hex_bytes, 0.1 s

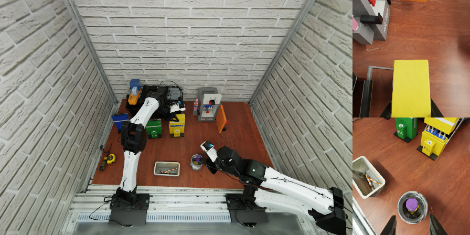R 149 696 293, -54 64 55, 71 0 71, 39. L 8 718 564, 65 76 3, 6 -1 -100, 34. Camera 885, 1 78 62, 100 -1 0

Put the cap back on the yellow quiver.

8008008008008008009407E77FD821800800800FFF
